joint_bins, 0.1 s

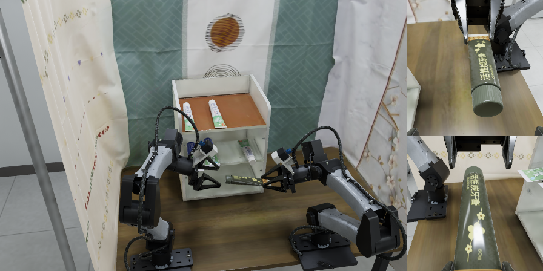R joints 11 27 27 -40 -67 -37, 105 -93 213, 13 96 -25, 99 -13 0, 39. L joints -18 58 50 -59 65 64, 131 67 237, -12 -91 -39, -99 13 0, 87. Camera -862 248 1061, 83 -12 -55, -15 -99 -1

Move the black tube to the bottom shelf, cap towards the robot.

131 126 127 133 132 134 0 128 128 128 128 128 128 240
